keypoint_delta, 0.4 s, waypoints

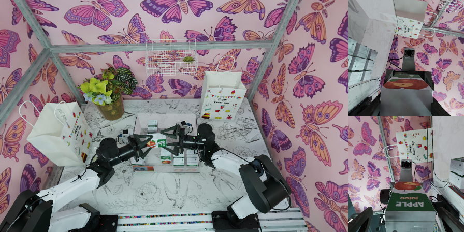R -48 681 414, -99 4 14, 2 99 -16, 88. L -106 686 408, 84 11 53, 1 -98 19, 50. Camera 919, -1 78 62, 100 1 0

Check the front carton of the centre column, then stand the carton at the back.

R545501502500498503502507500 L500497498501508497499488507
